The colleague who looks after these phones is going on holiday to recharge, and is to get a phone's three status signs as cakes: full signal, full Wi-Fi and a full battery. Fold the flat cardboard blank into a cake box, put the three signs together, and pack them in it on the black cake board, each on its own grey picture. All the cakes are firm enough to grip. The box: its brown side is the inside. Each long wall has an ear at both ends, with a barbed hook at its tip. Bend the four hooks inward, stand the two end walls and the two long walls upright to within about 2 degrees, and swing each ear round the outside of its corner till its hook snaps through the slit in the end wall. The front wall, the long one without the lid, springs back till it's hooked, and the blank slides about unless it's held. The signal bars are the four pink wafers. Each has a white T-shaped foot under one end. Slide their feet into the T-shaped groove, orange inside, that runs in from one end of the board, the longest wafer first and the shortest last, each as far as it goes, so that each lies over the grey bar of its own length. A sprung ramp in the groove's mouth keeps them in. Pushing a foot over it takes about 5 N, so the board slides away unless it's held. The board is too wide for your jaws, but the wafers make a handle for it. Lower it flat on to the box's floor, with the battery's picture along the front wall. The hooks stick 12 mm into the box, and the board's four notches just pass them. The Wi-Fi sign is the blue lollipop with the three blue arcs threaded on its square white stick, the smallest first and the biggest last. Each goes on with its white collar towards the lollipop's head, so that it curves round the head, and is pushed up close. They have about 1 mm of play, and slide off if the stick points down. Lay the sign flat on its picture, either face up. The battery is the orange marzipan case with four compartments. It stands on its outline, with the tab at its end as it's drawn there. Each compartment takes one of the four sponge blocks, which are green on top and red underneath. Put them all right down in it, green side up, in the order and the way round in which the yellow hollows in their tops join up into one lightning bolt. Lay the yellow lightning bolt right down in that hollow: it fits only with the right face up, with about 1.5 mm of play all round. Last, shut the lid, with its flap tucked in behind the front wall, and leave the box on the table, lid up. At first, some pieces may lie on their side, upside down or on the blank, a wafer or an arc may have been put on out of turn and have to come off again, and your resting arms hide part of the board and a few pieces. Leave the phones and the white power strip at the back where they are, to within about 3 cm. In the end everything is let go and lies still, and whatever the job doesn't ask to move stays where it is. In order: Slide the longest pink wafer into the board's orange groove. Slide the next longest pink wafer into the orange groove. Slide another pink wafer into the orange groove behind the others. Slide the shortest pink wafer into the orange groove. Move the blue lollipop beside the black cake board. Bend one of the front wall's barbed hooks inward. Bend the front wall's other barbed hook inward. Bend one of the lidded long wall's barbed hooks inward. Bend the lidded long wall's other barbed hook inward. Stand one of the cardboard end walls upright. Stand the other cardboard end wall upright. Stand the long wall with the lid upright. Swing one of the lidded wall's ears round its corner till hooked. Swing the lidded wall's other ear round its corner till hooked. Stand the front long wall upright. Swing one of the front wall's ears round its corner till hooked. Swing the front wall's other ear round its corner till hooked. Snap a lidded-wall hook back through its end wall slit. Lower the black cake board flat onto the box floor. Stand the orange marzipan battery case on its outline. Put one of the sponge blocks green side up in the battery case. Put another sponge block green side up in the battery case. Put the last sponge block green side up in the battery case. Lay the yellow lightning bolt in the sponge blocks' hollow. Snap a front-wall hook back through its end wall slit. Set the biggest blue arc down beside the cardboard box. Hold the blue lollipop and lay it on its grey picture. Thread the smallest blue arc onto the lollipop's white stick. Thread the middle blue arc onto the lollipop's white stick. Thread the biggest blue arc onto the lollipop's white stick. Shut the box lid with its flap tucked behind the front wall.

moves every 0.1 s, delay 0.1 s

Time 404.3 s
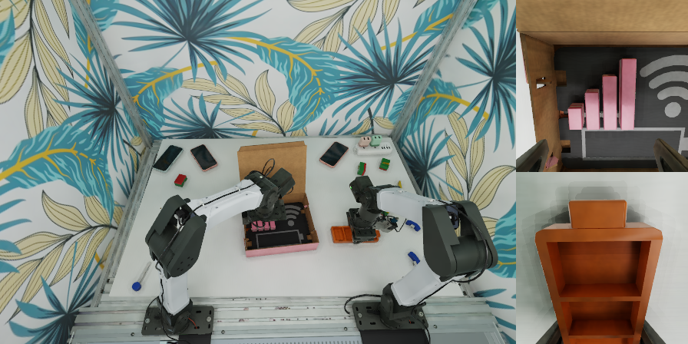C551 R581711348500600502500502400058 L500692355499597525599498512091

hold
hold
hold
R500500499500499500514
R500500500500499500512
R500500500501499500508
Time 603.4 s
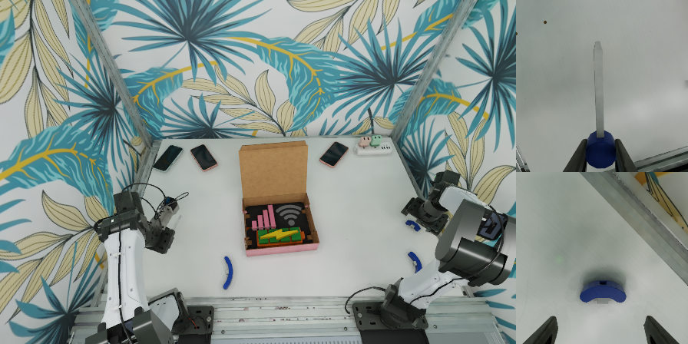C551 R635702355517596520569503428073 L429680333511593534594501466023

R502501500 L516479524505488496500
L503488516504490498500
L496494509503492499500
L496494508503495500500
L496494508504497501500
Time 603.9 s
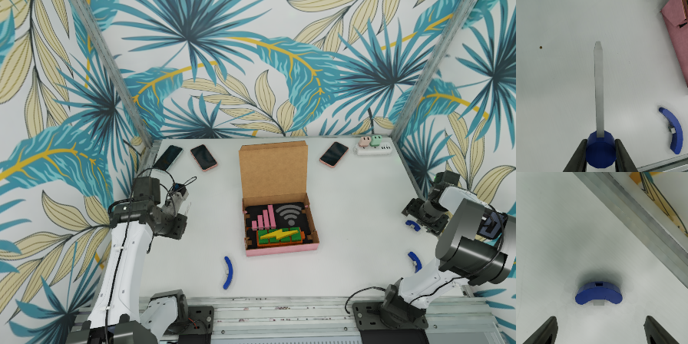C551 R636702355518597519569501427073 L437675338513592537596497474023

R501499501 L496494508504498501500
L497494508504499501500
L498495506503499501500
L498496504
L499499502
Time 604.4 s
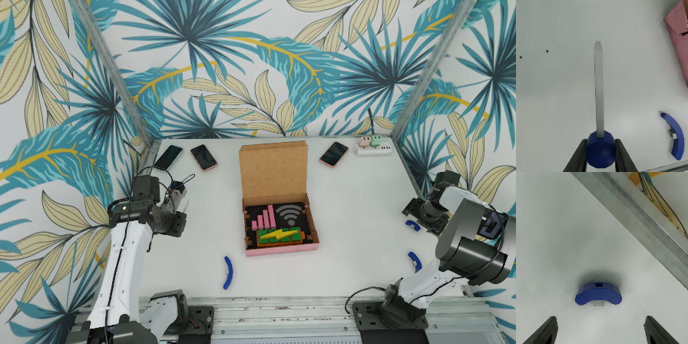C551 R636702355518596519568501427073 L436673340511591539597498476023

hold
hold
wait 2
R500508502
R501516503500499500500
R501520503
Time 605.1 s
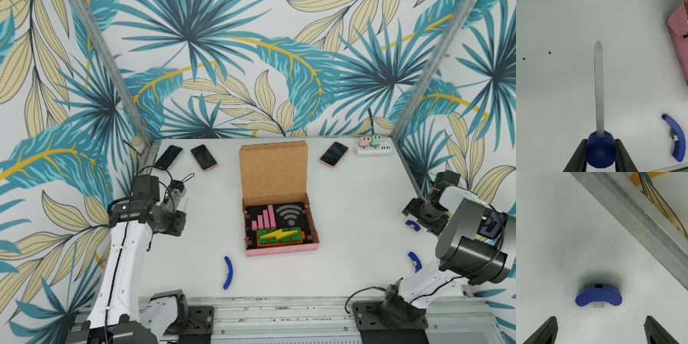C551 R637703355518596519568501427073 L436673341511591540597499476023

R500521501
R498519498
R498518498
R498514497
R497510497
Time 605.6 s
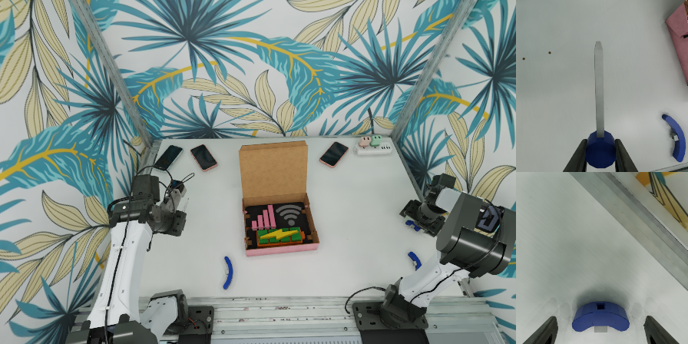C551 R638709357519596520568502427073 L436673341511591540597499476023

R496507495
R496506495
R495506494
R495506494
R496505494
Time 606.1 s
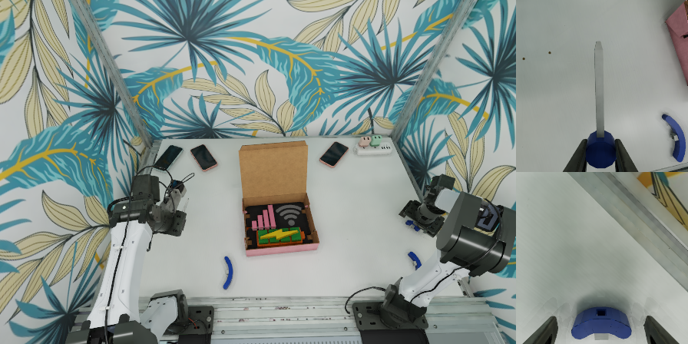C551 R638710357519596520568502427073 L436673341511591540597499476023

R497503497
hold
hold
hold
hold
R500499500500499500485 L525494497499505487500
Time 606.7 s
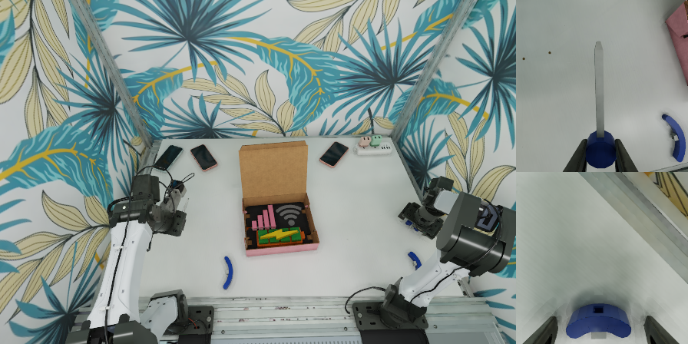C551 R637711356518596519569501427073 L436673341511591540597499476023

R500499500500499500485 L550487496498510475500
R500499500500500500475 L572481494497513464500
R500499500500500501482 L583475494498515458500
R500499500500500501491 L586473492497515455500
R499500500500500501494 L585471493497515454500
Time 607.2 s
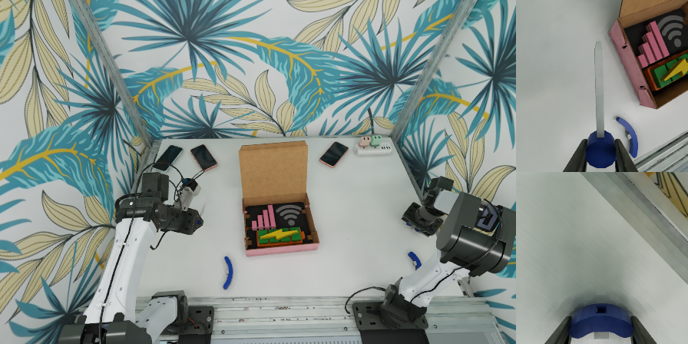C551 R637711356518596519569501428047 L454670340541584535589471465023

R498484500500500501494 L585471493496515454500
R497468500500500500494 L584471493495516453500
R483458502506497505504 L583468494496516453500
R470453505512493510500 L581464496497516453500
R449454504518489518500 L578461497499515454500
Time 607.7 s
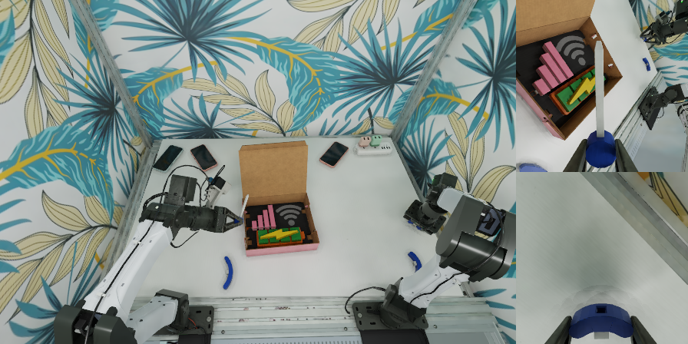C551 R635704356516596521570504428047 L486664337583553519555429455023

R432457503521484524500 L574457499500514454500
R420459502523482528500 L563456500502512459500
R414459502524480530500 L558454499504511461500
R413457503525480531500 L542459497506509469500
R414455504526480531500 L526463495507507476500
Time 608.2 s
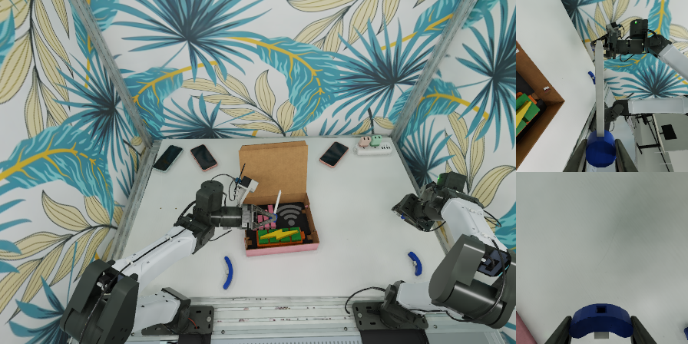C551 R612686356486587548575541448047 L510660338598517507518412457023

R415453504527481532500 L511467495508504483500
R416450504527481532500 L501472496508502489500
R418447506528481532500 L499482496506502493500
R420443507529481532500 L499490495505502496500
R423441507529482532500 L499493495504502497500
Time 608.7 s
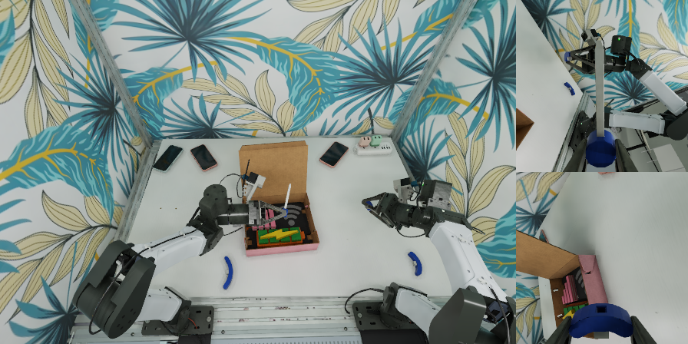C551 R580672355446557562562577484047 L515653337600501504503411454023

R425437508530483532500 L499496496503502498500
R427432508531484532500 L499498497
R430428509532485532500 L499499498
R437426508532487531500
R442426508532489530500
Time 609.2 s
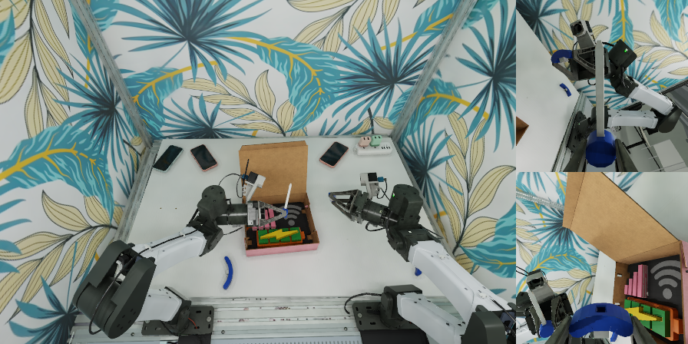C551 R550659355418516555531593519047 L515651336600499501499413451023

R450430505531491528500
R459435502529493527500
R468441499525498521500
R473447499520501515500
R475453500516503511500 L500500501500500501490
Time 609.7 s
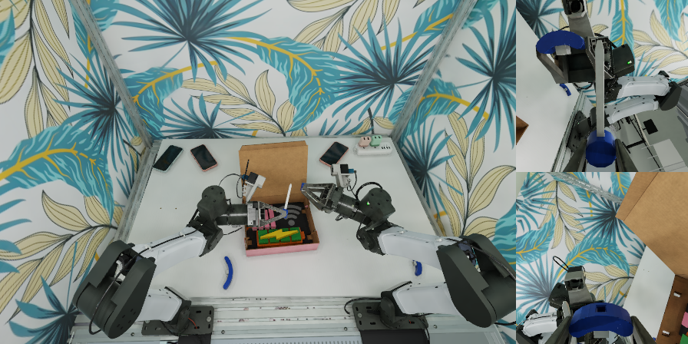C551 R529649357410486542504592539047 L515651336600499501499413451023

R476464504511504508500
R486478506507505506500 L500500501500500501504
R495484507506505504500
R500484506506504504500 L501498500
R500483504506503504500 L501498499501500500490
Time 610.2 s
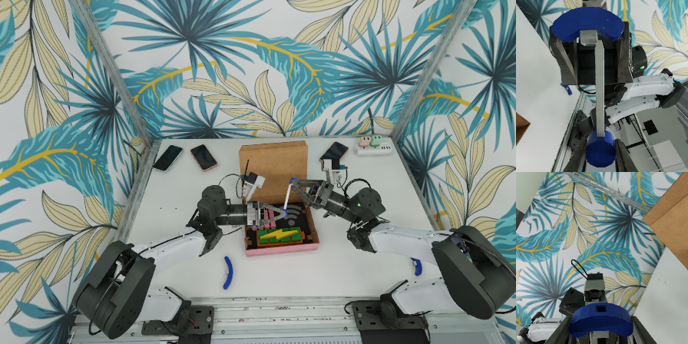C551 R521642356412479541500589545047 L515652336600500502500412452023

R500483503506503504500 L501497500
R500483502506502503500 L501496500502500499504
R500485501506501503500 L501497501
R500490500504501502500 L501498501
R500496500 L501498501501500499490
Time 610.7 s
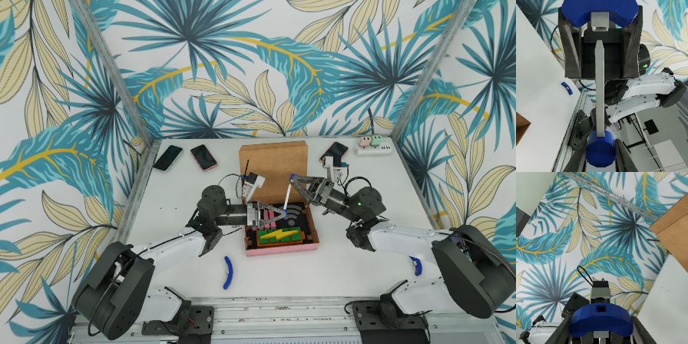C551 R521639357413474542498587549047 L515652336600500502501413452023

L501498501
L501498501501500499504
hold
L500500501500500500490
hold
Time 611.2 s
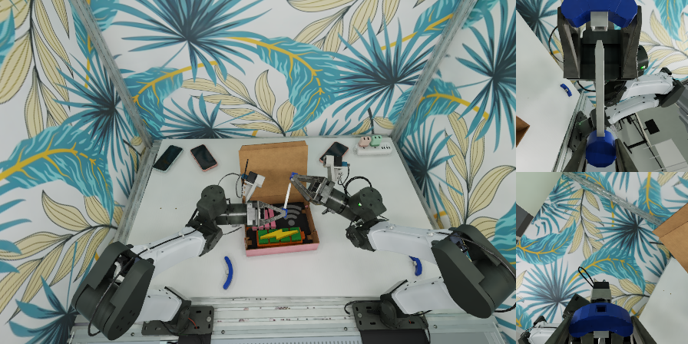C551 R521638357414473542498586551047 L515651336600499502500413450023

L500502501499500501504
L500503500
L500503500498500501490
L500503500
L500503500498500501504
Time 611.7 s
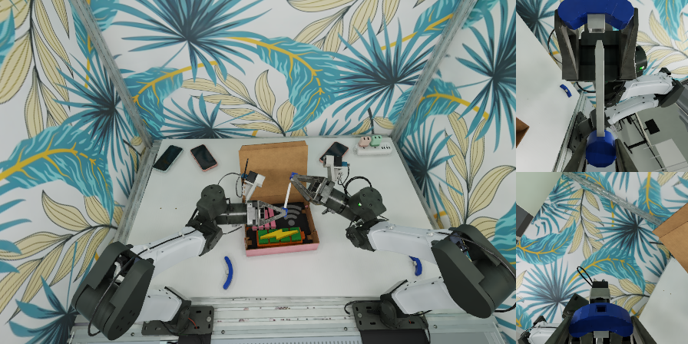C551 R521638357414473542498586551047 L515650336600498502500414450023

L500503500
L500502500
L500502500499500500490
hold
L500501500500500500504
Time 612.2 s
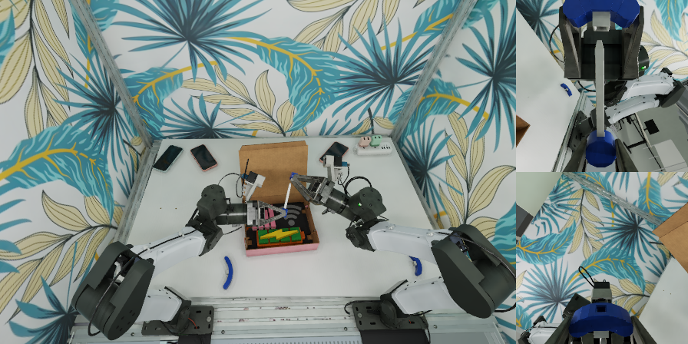C551 R521638357414473542498586551047 L515651336600499502500413451023

hold
hold
L500500499500500500490
R499501499
R499501498 L500500500500500500504
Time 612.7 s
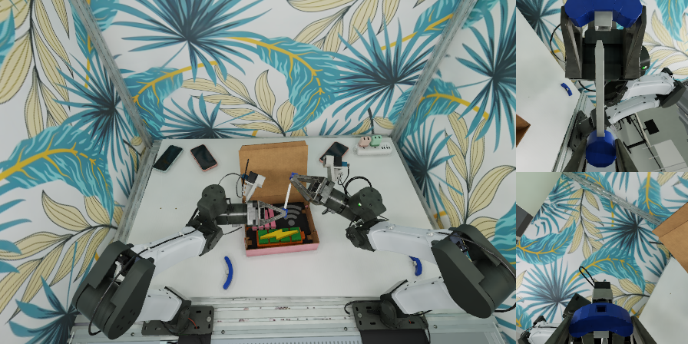C551 R521638357413473542498586550047 L515651336600499502500413451023

R499501497500499499500
R499501497
R500502497 L500500500500500500490
R500501495
R500502494 L500500500500500500504
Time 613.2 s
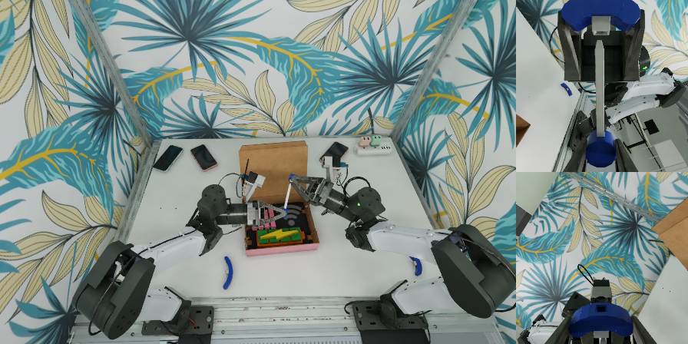C551 R521639357413474542498587550047 L515651336600499502500413451023

R500503492
R500504492 L500500500500500500490
R501504491
R502502493 L500500500500500500504
R504500495
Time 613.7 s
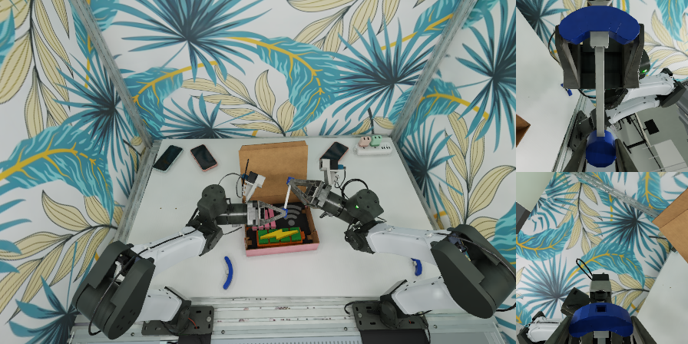C551 R519640355412475541498587549047 L515651336600499502500413451023

R504498495 L500500500500500500490
R504498495
R504498495 L500500500500500500504
R504498496
R503498497
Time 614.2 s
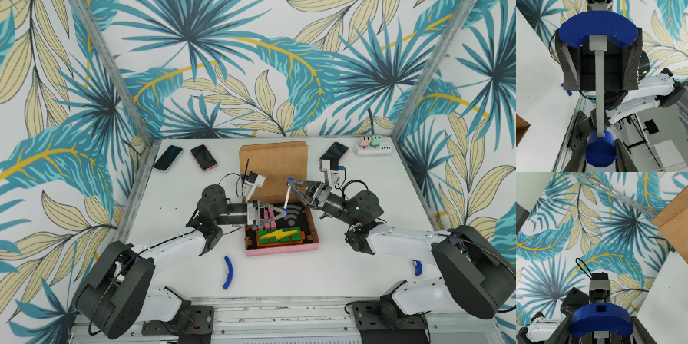C551 R519640355412475541499587549047 L515651336600499501500413451023

R502498498 L500500500500499500490
R502498499
R501498499 L500500501500499500504
R501498500
R501498500 L499500500500499500490
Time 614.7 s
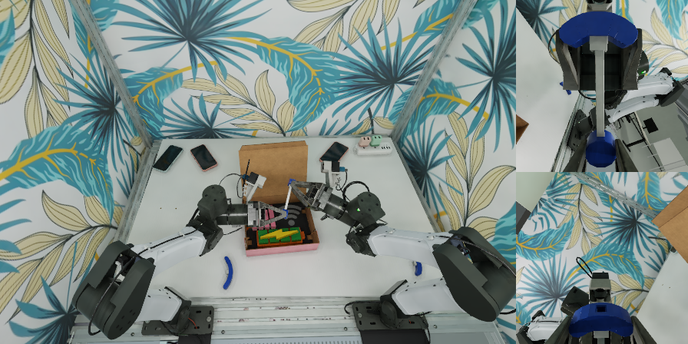C551 R520640354413475542499587550047 L515651336600499501500413451023

L499500500
L499500501500499500504
L499500501
R500501497 L499500500500499500490
R499504493500499500500 L499500500
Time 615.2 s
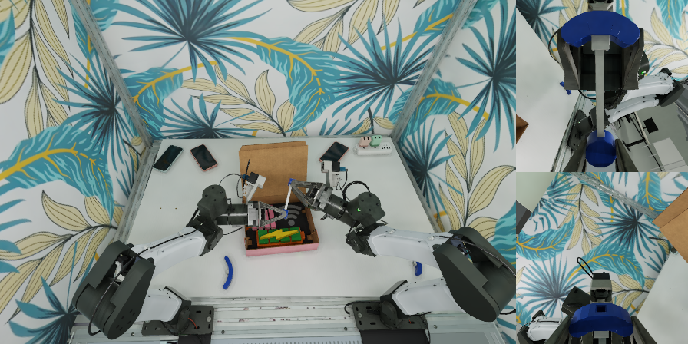C551 R520640354413474541499586550047 L515651336600499501500413451023

R498506489 L499500501500499500504
R496509485 L499499502
R494511482 L499498503501499499490
R492513478500497499500 L499497505
R492512478500497499500 L499497505501498499504
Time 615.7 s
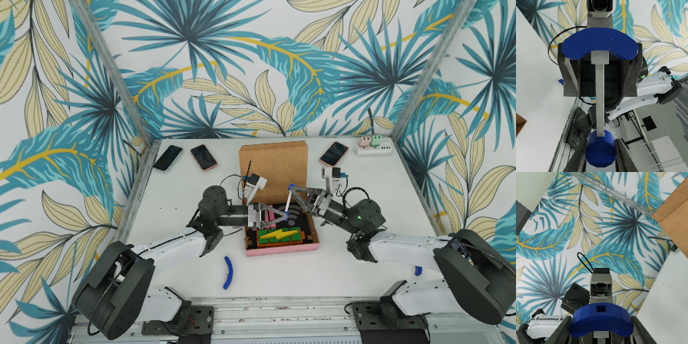C551 R519643350413474542498587550047 L516652335600500499499412452023

R494510481 L499498504
R495510482 L499498503501499499490
R495511482 L499498503
R497508488 L499499503500499500504
R499505494 L499500503
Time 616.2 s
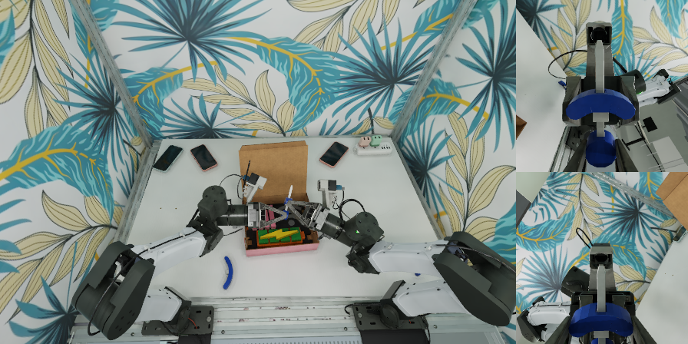C551 R517647342412474541498587550047 L516651335600499499499413451023

R499504497500500499514 L499500503500499500490
R499504497500499499509 L499500503
R499504497 L500500501500500500504
R498503498 L505501491499504500500
R498503498 L505502490499505501490
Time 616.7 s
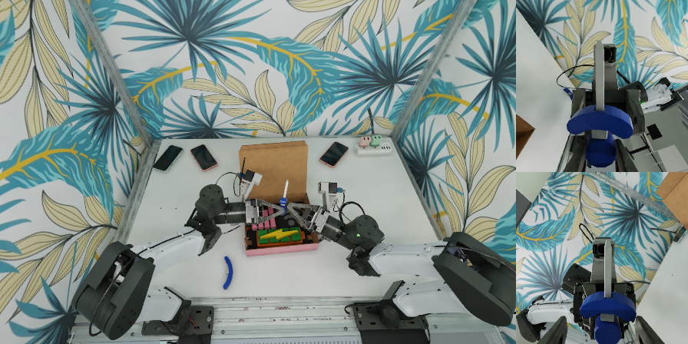C551 R517647341413474541498586551056 L514651339600498505501413450023

R498503499 L504502491499504501490
R498503499 L503502492499504501504
R498503500 L502502495499503501500
R499503500 L501501497500502501490
R508506496 L501501497
